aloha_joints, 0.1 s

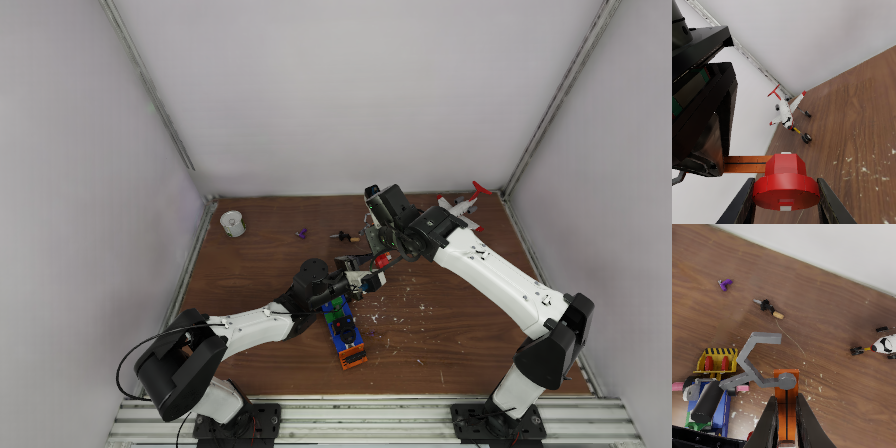R joints 42 98 102 -56 18 13, 361 -46 264, 62 15 -77, 36 -93 10, 16. L joints -43 86 40 41 16 46, 301 -35 222, 52 -85 -9, -64 -32 -70, 43. Camera -110 37 879, 64 3 -77, 1 -100 -4
[-0.758, 1.499, 0.694, 0.720, 0.276, 0.807, 0.47, 0.732, 1.713, 1.781, -0.979, 0.316, 0.221, 0.17]

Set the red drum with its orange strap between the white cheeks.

[-0.758, 1.499, 0.694, 0.720, 0.276, 0.807, 0.36, 0.738, 1.720, 1.792, -0.988, 0.319, 0.233, 0.13]
